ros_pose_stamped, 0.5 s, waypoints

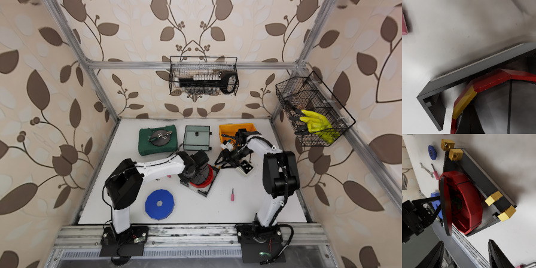R 298 -140 111, -16 72 -68, 0 -68 -73, 54. L 264 19 58, 25 2 -97, 64 -76 14, 0. Camera -121 -35 885, 63 -1 -78, -1 -100 0
right_pose: {position: {x: 0.2984, y: -0.1398, z: 0.1115}, orientation: {x: -0.915, y: -0.033, z: 0.071, w: 0.397}}
right_gripper: {position: 0.0544}
left_pose: {position: {x: 0.2643, y: 0.0189, z: 0.0576}, orientation: {x: 0.929, y: 0.348, z: 0.120, w: 0.032}}
left_gripper: {position: 0.0000}

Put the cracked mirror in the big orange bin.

right_pose: {position: {x: 0.2989, y: -0.1160, z: 0.1240}, orientation: {x: -0.874, y: -0.104, z: 0.065, w: 0.470}}
right_gripper: {position: 0.0439}
left_pose: {position: {x: 0.2659, y: 0.0144, z: 0.0593}, orientation: {x: 0.931, y: 0.341, z: 0.122, w: 0.042}}
